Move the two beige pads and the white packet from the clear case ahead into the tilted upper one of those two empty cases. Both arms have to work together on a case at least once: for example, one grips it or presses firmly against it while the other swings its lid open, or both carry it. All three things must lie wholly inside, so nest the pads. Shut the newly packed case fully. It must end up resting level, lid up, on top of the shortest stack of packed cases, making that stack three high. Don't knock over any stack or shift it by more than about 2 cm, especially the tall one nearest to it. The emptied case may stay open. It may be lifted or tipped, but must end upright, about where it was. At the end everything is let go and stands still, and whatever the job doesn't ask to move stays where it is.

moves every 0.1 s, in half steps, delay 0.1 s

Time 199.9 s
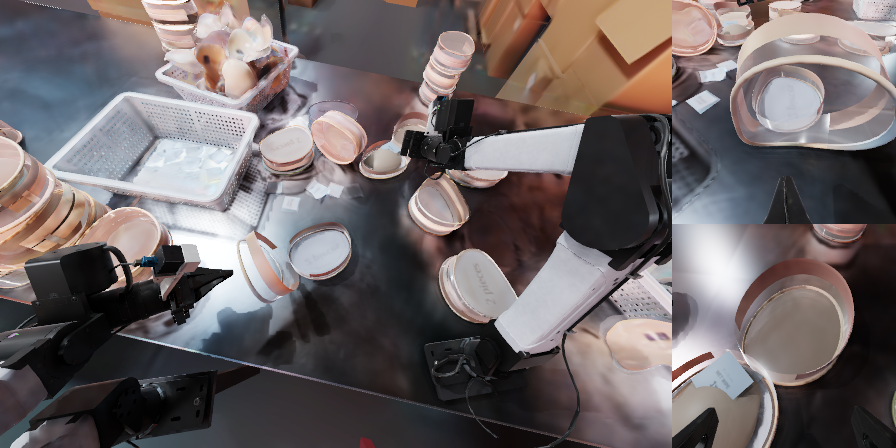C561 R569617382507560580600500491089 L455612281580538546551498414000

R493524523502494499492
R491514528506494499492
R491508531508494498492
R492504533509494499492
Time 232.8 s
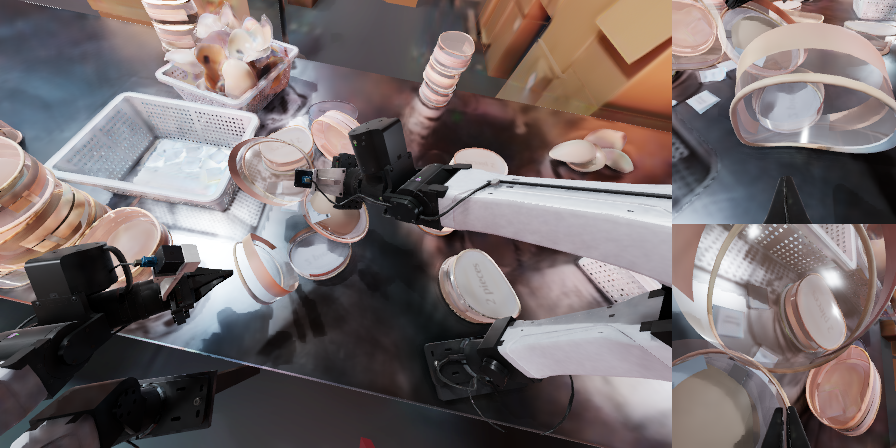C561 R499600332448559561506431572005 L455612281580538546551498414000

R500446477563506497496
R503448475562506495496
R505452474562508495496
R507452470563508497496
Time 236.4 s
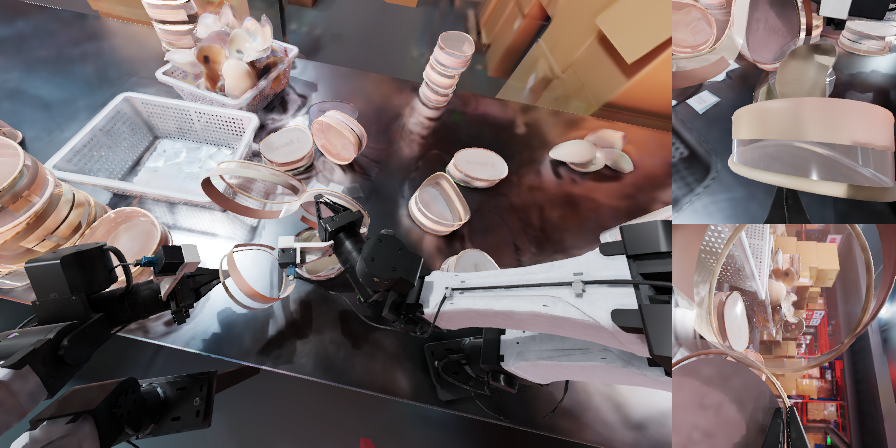C561 R496590313451503587497400502005 L455612281580538546551498414000

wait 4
R497498511
R497498523
R495496534497500502496
R490494538
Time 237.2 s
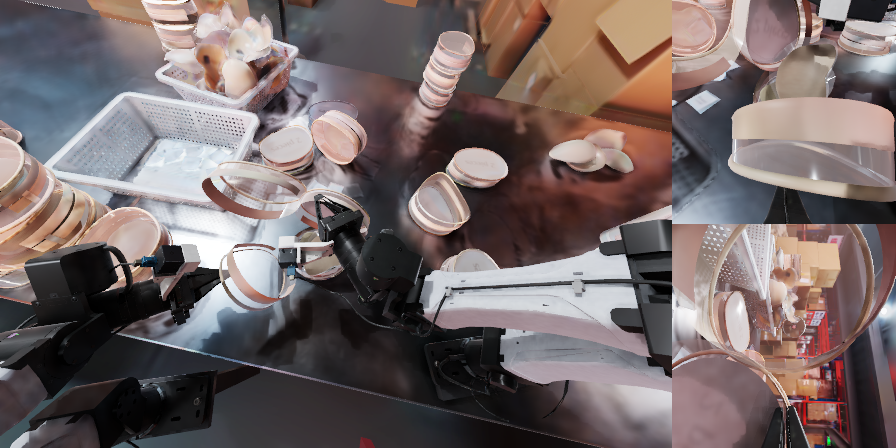C561 R496590313451504587497400503004 L455612281580538546551498414000

R486494543495498503496
R485498544494498501496
R490500557486498499496
R496502570478498499496
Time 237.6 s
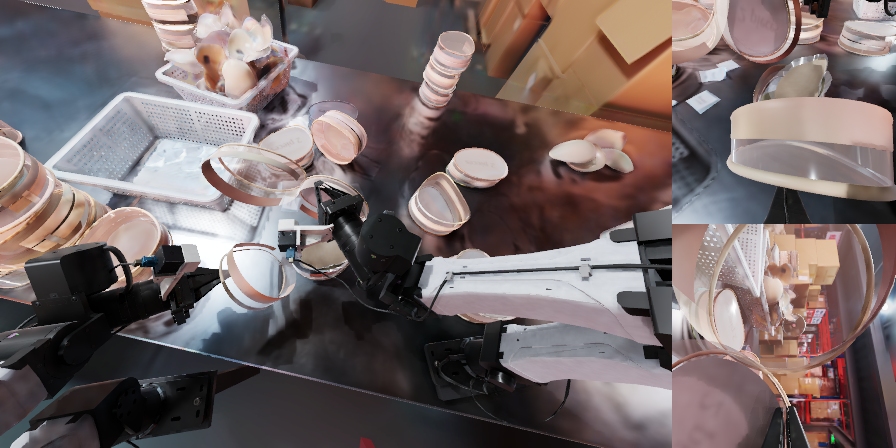C561 R495587320452504588500400504004 L455612281580538546551498414000

R503500578469498500496
R508496579466496502496
R511490577463496504496
R514490578460498508496
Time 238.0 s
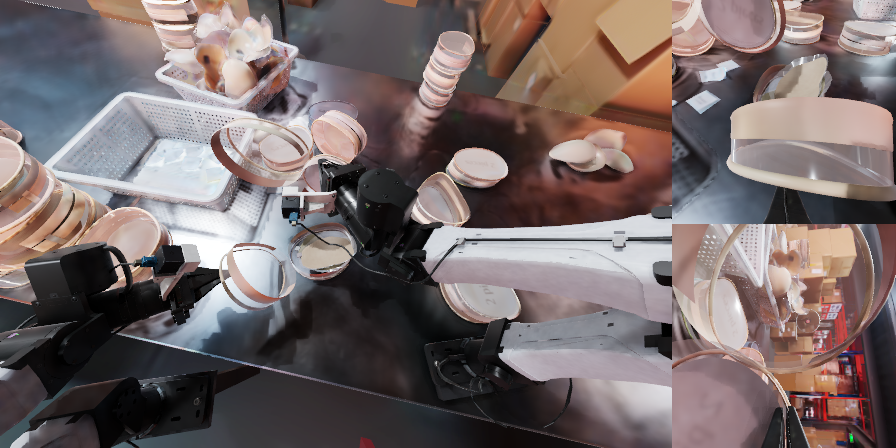C561 R497585333453513588502401516004 L455612281580538546551498414000

R507500554465496505496
R515506552463502508496
R523506554461508512496
R520504549468510512496
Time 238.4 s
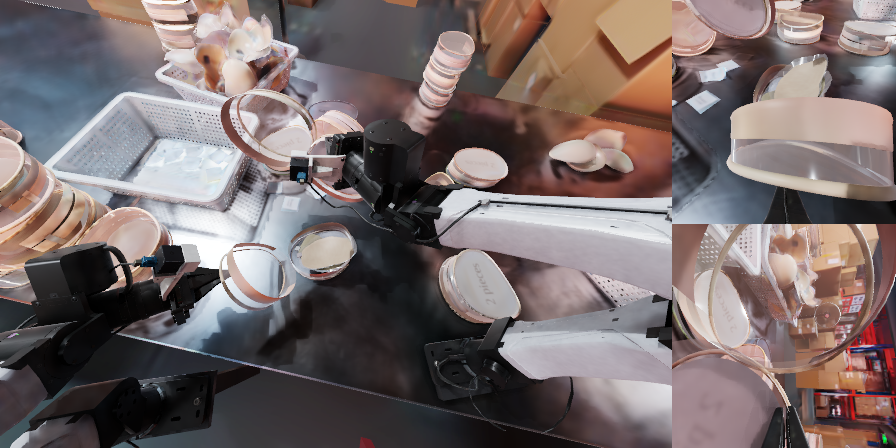C561 R500581343454524586507405530004 L455612281580538546551498414000

R531500556468518517496
R534510557464522517496
R541514564460526522496
R552512571459532525496
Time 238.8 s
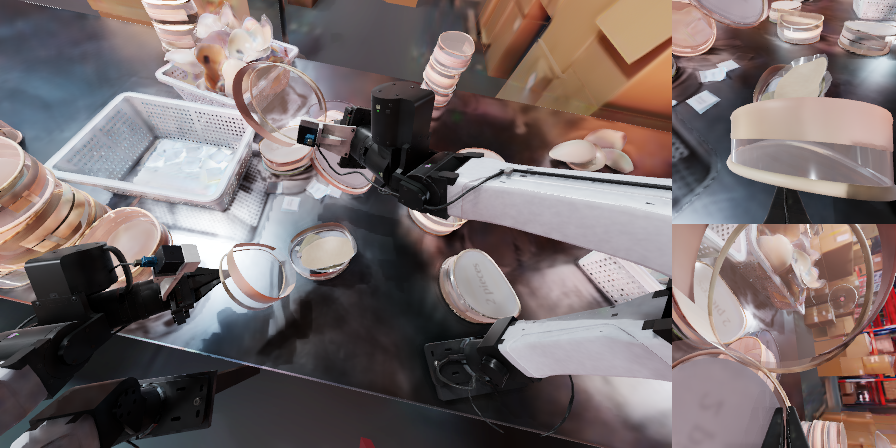C561 R505577351459530586520411541004 L455612281580538546551498414000

R556520566457534526496
R556526562457534526496
R557532556458534528496
R561536554460536527496
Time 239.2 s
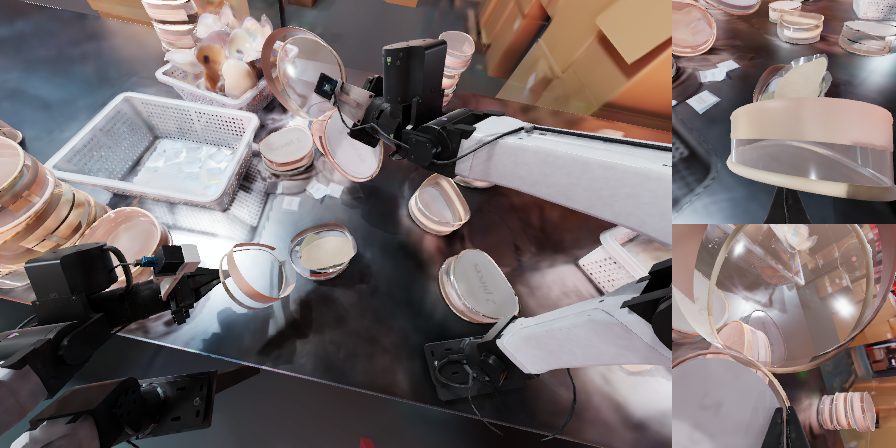C561 R515574363471540587543424549004 L455612281580538546551498414000

R563538551461536528496
R565538550463538527496
R568540548464538529496
R567542546466540530496
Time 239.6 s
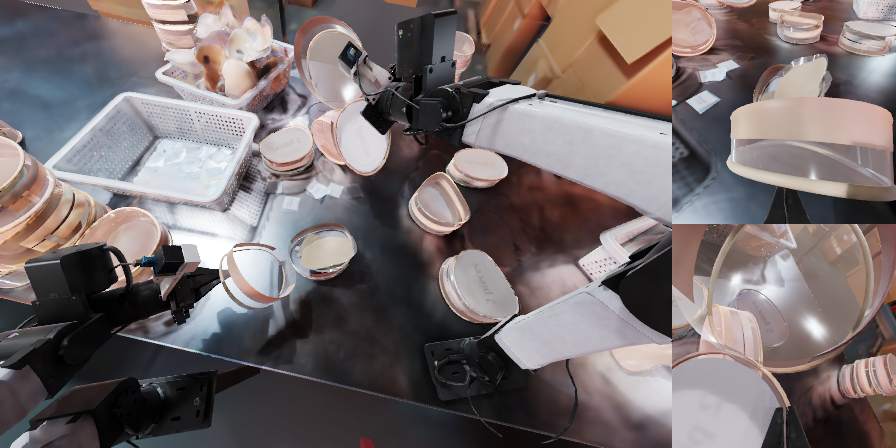C561 R524575370480548585560438550004 L455612281580538546551498414000

R570548542466540530496
R572554538468540529496
R573558536469542530496
R575560532471542529496
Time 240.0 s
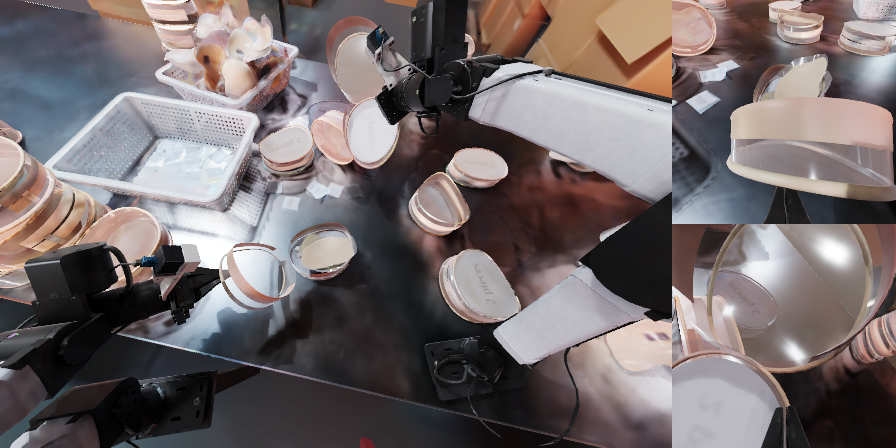C561 R535578376489557582578454542004 L455612281580538546551498414000

R574560530472544531496
R574558530474544530496
R575560527475544529496
R577564523475546529496
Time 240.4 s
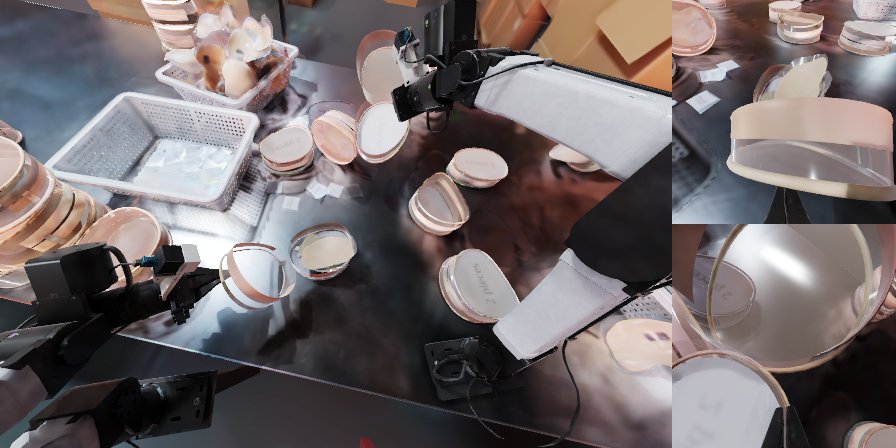C561 R547584380498564577591470528004 L455612281580538546551498414000

R579570518477546528496
R579572515477546528496
R580574513480546529496
R580574513480548529496
